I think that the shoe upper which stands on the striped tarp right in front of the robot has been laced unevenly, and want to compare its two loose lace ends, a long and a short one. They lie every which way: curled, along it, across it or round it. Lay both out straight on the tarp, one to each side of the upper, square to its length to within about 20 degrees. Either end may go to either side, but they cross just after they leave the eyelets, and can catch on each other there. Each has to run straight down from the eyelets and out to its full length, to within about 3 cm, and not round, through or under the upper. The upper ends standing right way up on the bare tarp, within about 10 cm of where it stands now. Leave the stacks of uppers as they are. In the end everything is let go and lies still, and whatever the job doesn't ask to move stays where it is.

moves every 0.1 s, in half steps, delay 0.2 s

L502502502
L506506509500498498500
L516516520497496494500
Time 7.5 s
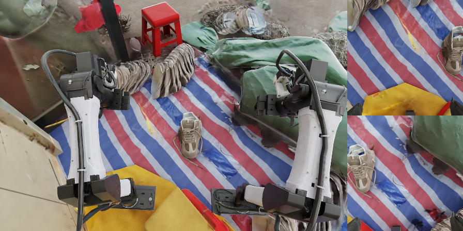C558 R587640341505588548600499491092 L447644348504589545600498495092

L526524534494494491500
L536536544492490487500
L546546551489486486500
L558556553487482484500
L571564555485478482500
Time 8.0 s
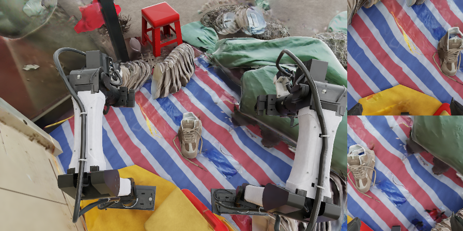C558 R587640341505588548600499491092 L452649354507590542600494496092

L581574555483476483500
L592584551481472483500
L603594543479470483500
L613604531477468484500
L621610519475464486500
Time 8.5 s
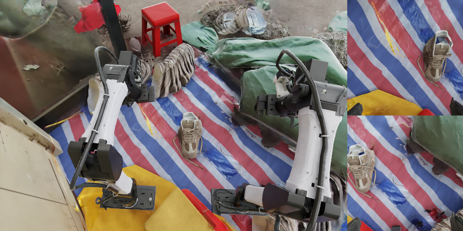C558 R587640341505588548600499491092 L472666366515594532598483505092

L627618506474462490500
L628624492472462493500
L628628477473460497500
L625632462475458498500
L621632446476458502500
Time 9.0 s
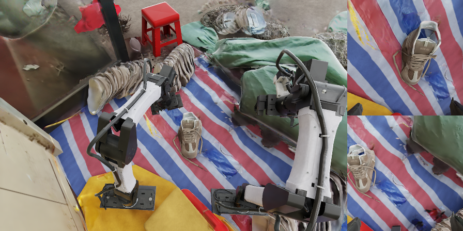C558 R587640341505588548600499491092 L498688367517597519596479521092

L610632432476458504500
L600632423479458508500
L586628414483458509500
L573624408486460511500
L560616404488462512500
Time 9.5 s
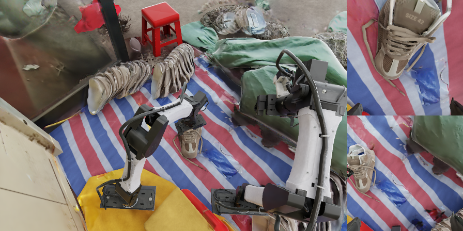C558 R587640341505588548600499491092 L527719352512599506590486541092

L546610407488464514500
L535602411492466514500
L524592419494468513500
L515580426496470513500
L507570436498472511500
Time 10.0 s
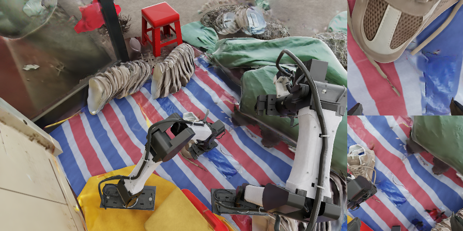C558 R587640341505588548600499491092 L538740331505600500584496555092

L501558447500476510500
L497544460499480508500
L496530478501486506500
L496518490503490504500
L495512497503492504500
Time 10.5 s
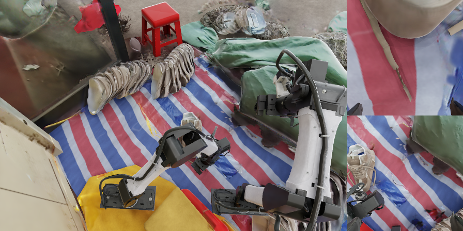C558 R587640341505588548600499491092 L540750321500600498578501563092

L496512499503496504500
L496510499
L496510499
L496510499
L496510499
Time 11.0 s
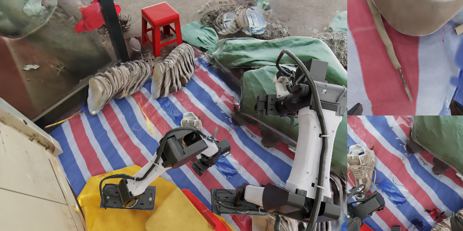C558 R587640341505588548600499491092 L540751320500600499576501565092

L496506501
hold
hold
hold
hold
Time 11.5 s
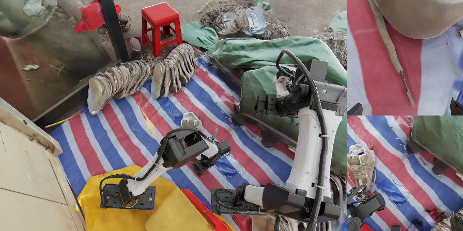C558 R587640341505588548600499491092 L540752320499600500575501566092

L504502499500500500460
L508504499500500500460
L510506500500498500465
L514504502500498500483
L519502505502500498492
L528500509
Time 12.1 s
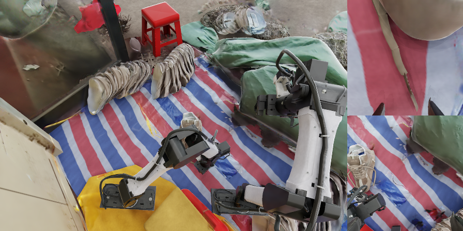C558 R587640341505588548600499491092 L539754319496600499575504566036

L526498510
L524500510
L522500510
L522502510
L524502510
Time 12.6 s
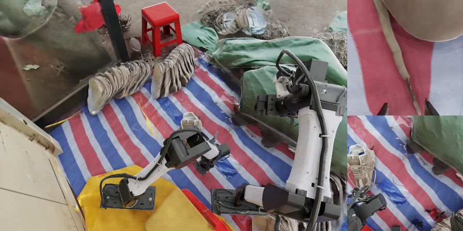C558 R587640341505588548600499491092 L539756319496600498575504566036

L524502510
L524500510
L500500500500500500500
L500500500
hold
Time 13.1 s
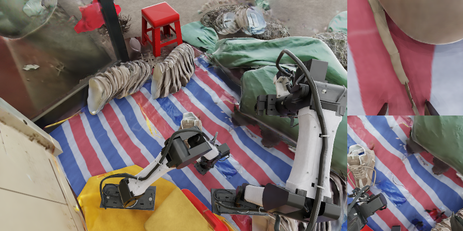C558 R587640341505588548600499491092 L539757319496600499575504566036

hold
L500502500500500500492
L500506500500500500492
L500504500500500500468
L500504500500500500471
L500504498500500500492
hold
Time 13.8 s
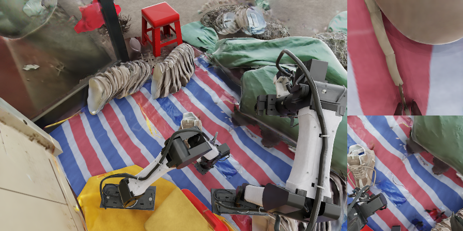C558 R587640341505588548600499491092 L539758319496600499575503566003

L498504498
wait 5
L498504498
hold
L498504498
hold
L496488501498506500498
L495472505498512500498
L494444513500522500498
L496416521500530498498
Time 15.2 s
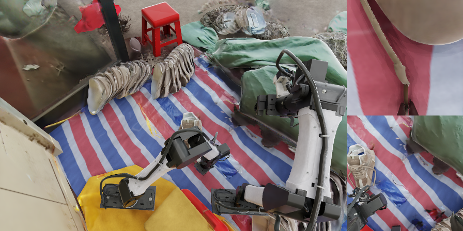C558 R587640341505588548600499491092 L539758319495600499576504565003

L506392533502534489498
L508382545505536485498
L498386547506538487498
L490392544504540489498
L492418536503532491498
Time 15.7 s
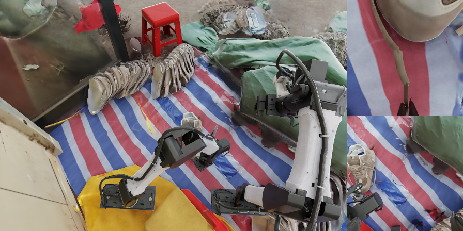C558 R587640341505588548600499491092 L535743321493600498586507551003

L487418541505532491498
L481414544505534491498
L479398552504538489498
L490412546506532489498
L489418551508534486498
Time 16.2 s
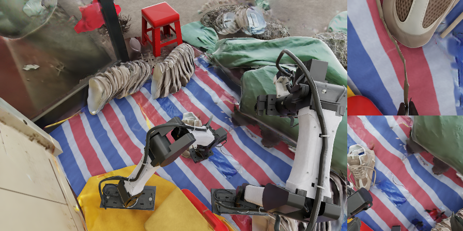C558 R587640341505588548600499491092 L528731326492600496594509534003

L483416556508536486498
L471404566508538486498
L484416558508532486498
L484420560509534484498
L474424559508536486498
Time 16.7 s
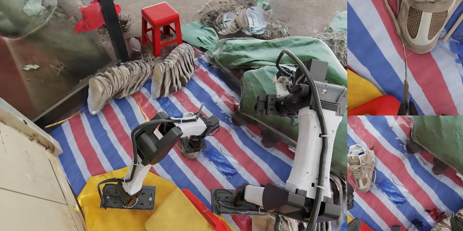C558 R587640341505588548600499491092 L520721333492600495598509517003

L459418568508540486498
L474426559510534486498
L472430560512536486498
L464434559510538488498
L449432568510540488498
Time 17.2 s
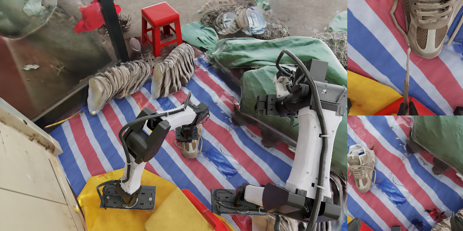C558 R587640341505588548600499491092 L512715340493600495600507501003

L464438561512534488498
L462444560512536488498
L454448561510538488498
L439448568510540488498
L457448558512534488498
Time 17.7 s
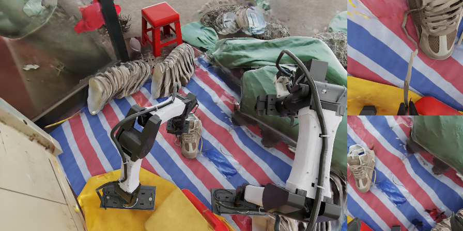C558 R587640341505588548600499491092 L502711348494600494598505483003

L459454556512536490498
L453458557512538490498
L436462566510540490498
L451464555511534492498
L453474555509536492498
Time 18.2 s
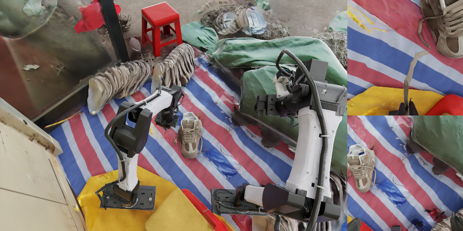C558 R587640341505588548600499491092 L489710357496600495594502466003

L449486554507540493498
L433494560507542493498
L449496547505534495498
L452500549507536495498
L449504556509538494498
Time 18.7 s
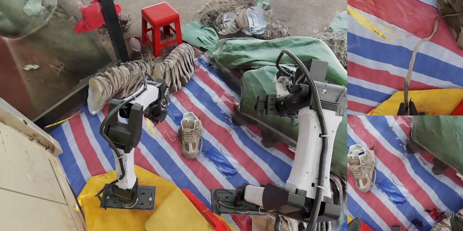C558 R587640341505588548600499491092 L476710364497600495587500450003

L435510560507540495498
L448504548507534495498
L452508549507536495498
L448512552509538494498
L435522558507540495498
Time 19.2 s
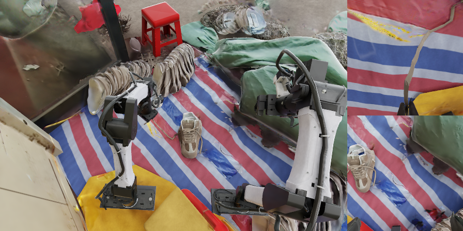C558 R587640341505588548600499491092 L464715371498600495575498434003

L449514544505532495498
R494508501498500500494 L451516545508534497498
R490516502496502501494 L450520549510538496498
R486524502 L438530554510540496498
R488518502 L448520540508532497498
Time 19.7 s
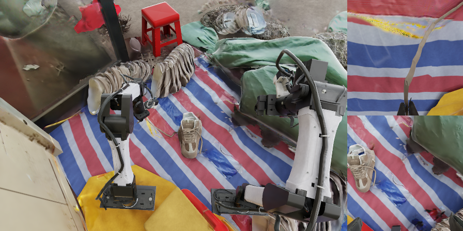C558 R586641341504588547600500492086 L454723378498600495561497421003

R480528502496506499484 L450524537508534497498
R470540503494508499484 L449526544510536496498
R464552502490510500492 L441538547508538497498
R477538498494512499500 L452528537505532495498
R478540500493514497484 L454530537508534497498
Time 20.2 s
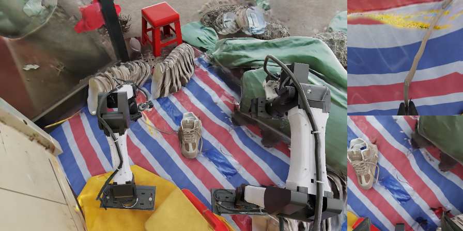C558 R581649342503591542600500492071 L444732382499600495548496412003

R472548503493514497484 L452534541510536496498
R464560502489514498492 L446546542508540497498
R478544500494512499500 L457532530506532497498
R478548502492514499486 L462526527508532497498
R473558507492514499486 L465522533510536496498
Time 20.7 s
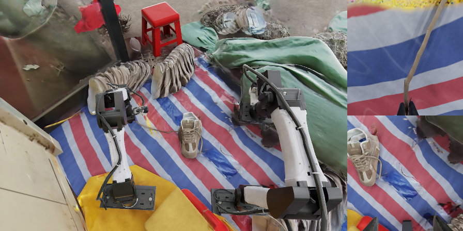C558 R573661343504594534599500488055 L434745385499600493529494404003

R465574506488512500493 L462528535510540496498
R465580506486514498488 L464530529506536497498
R466580504486514498488 L468524526506530497498
R467580506486514498495 L472516527508526497498
R468580504488514500492 L475510529510518498498
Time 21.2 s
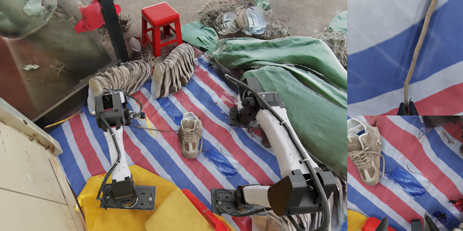C558 R566673344504596528599500484033 L430753387499600493511494401003

R468582504488514500492 L476506527510512498498
R468582502488514500500 L478504524508508497498
R470582501488514500500 L482500524508506497498
R472584501488512500500 L486496523508504497498
R471584499488512500500 L491492520508502499498
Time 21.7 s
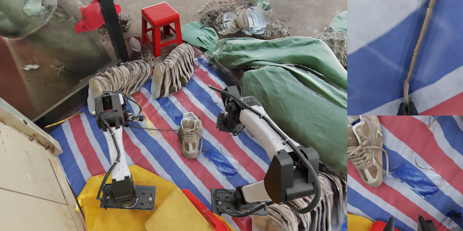C558 R558692345504598518597500477022 L427758388499600494503494400003

R469586499488512500500 L493494519508502497498
R469586497488510500500 L495494519508502497498
R471586497488510502500 L495494519508502497498
R471586495488510502500 L495494519508502497520
R470586493489510504500 L495494519508502497520
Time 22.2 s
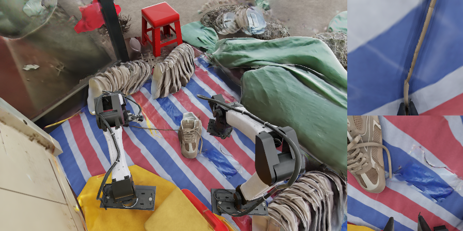C558 R552709347505599512596499472022 L427758388499600494503494400003

R468588493489510504500 L497496517508502497513
R470588491489508504500 L498488513
R472588491489508504500 L499480508
R474588490489508504500 L499474508
R474588490488508502500 L500452510504500497506
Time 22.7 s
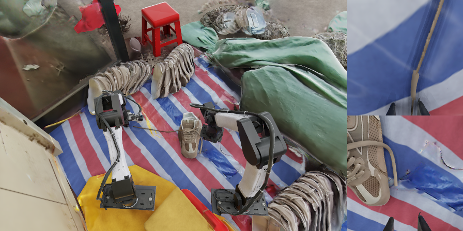C558 R547725348503600507595499468022 L426758389499600496502496400021

R474590488490508502500 L498430511504500497506
R474588492490508504500 L497410519508500499500
R479572496492508503500 L495382529514494500506
R481556497494506503500 L494364534516490501506
R479542508 L495360529516486499500
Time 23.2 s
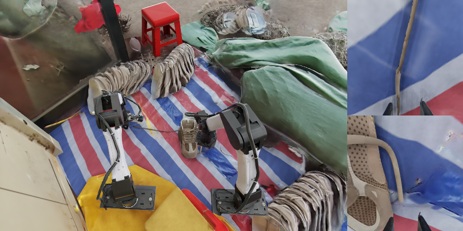C558 R543746346503600499593497463022 L427753386501600491501491400029

R480524514 L495366519516474499500
R486512511 L498370511516466497500
R488504510 L499384504514464498500
R488502512 L503388493511458496507
R488502510 L507390484509454494507
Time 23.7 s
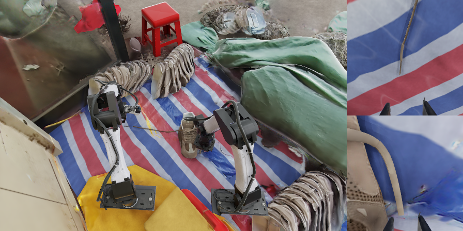C558 R542751346503600498592497462022 L427733387502600495513495401032

R488502510 L506414487509462494500
R491502508 L505418485509462494500
R494502503 L508426476507462493500
L510428474505464493500
L507428481507466495505
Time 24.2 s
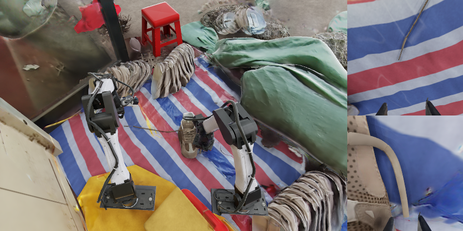C558 R541751347502600499592498462022 L427720384504600498534496406038

L507434483507468495505
L507442483505472495500
L507448483505476495500
L507452484506478497500
L506456487506482497500
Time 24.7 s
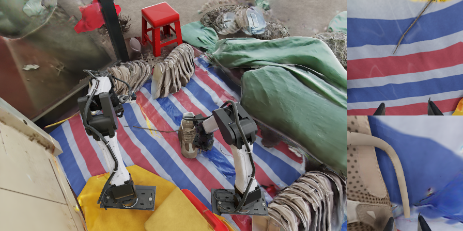C558 R541751347502600499592498462022 L427713382506600500548497412043

L505456485506484497500
L505456485506484497500
L505454483506484497500
L506458487506486497500
L506464489506490497500
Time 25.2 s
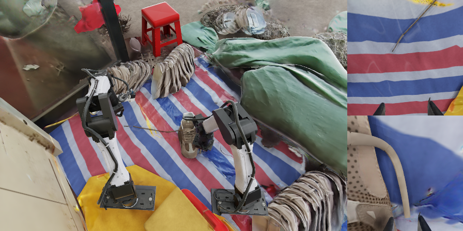C558 R541751347502600499592498462022 L428710381506600501555497416043

L506470489504492497500
L506472489504494497500
L505472491504494497500
L505472491506494497500
L503474493506496497500
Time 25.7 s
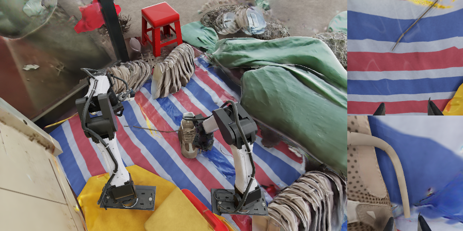C558 R541751347502600499592498462022 L428708380507600501557497418043

L501482496
L502496498
L502504498
L502504498
hold
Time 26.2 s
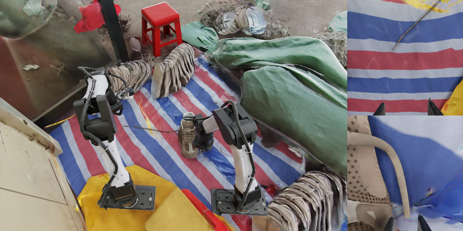C558 R541751347502600499592498462022 L428705379508600504558499419043

hold
R502502500
R504502501
R506506499
R506508499
R506508499
R508508497
R506508499
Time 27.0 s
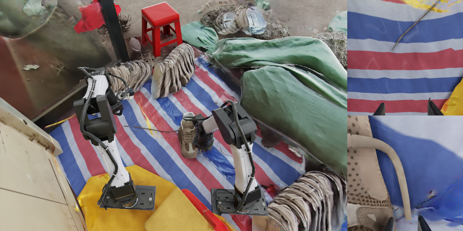C558 R541752347501600500592498462022 L428705379508600504558499419043

R506510499
R506510497
R506510499
R506508499
R506508499
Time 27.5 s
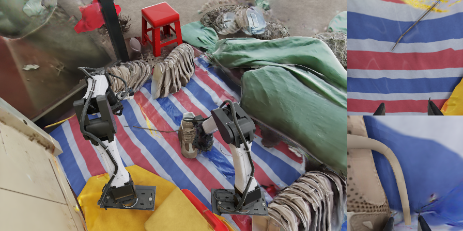C558 R541754347501600500592499462022 L428705379508600504558499419043

R506508499
R506510499
R506510499
R506510499
R506508499
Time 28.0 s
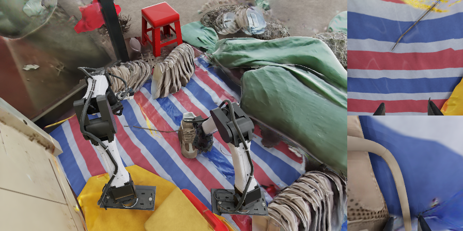C558 R541756347501600500592499462022 L428705379508600504558498419043

R506508501
R504508501
R500500500
R500500500
hold
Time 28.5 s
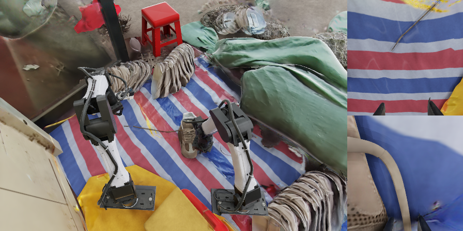C558 R541757347501600500592499462022 L428705379508600504558498419043

hold
R502502498500500500489
R502506498500500500489
R502506498500500500483
R502506498500500500488
R503506493
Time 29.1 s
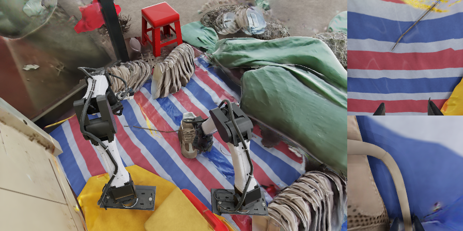C558 R540757348501600501592499462003 L428705379508600504558498419043

R503506493
R503506493
R503506493
R503506493
R503506493
R503504493
R503506493
R503506493
R503506493
R503504493
R505502493498494498498
R507498493498488498498
R513488496498474498498
R519478495500462500498
R524468500502452500498
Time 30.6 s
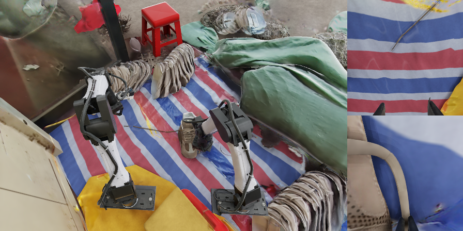C558 R540757348501600501594499466003 L428705379508600504558498419043

R529458503502448500498
R533450513504446501498
R532448519507444503498
R534452518506442501498
R533456516504440501498
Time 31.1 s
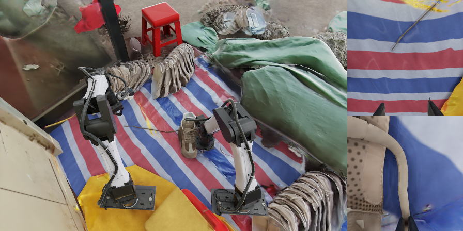C558 R543754349501600500600499492003 L428705379508600504558498419043

R534460520504440501498
R533462529507440503498
R531464539509440505498
R528464546509440505498
R528468546509440505498
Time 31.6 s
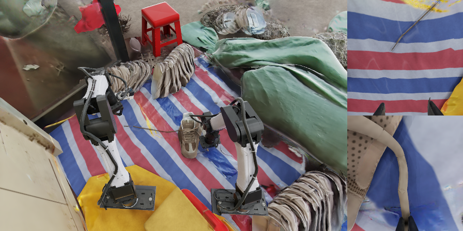C558 R550750351500600500596500529003 L428705379508600504558498419043

R530476543509440505498
R531484535507440505498
R529492527505440505498
R528500519503440504498
R527506516501440504498
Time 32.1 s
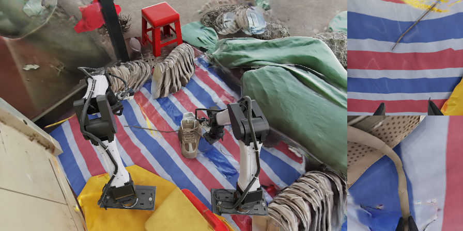C558 R555748360498600504580499560003 L428705379508600504558498419043

R526508510499440504498
R526508510499440504498
R524508508499440504498
R521508506499440504498
R521506502499442506498
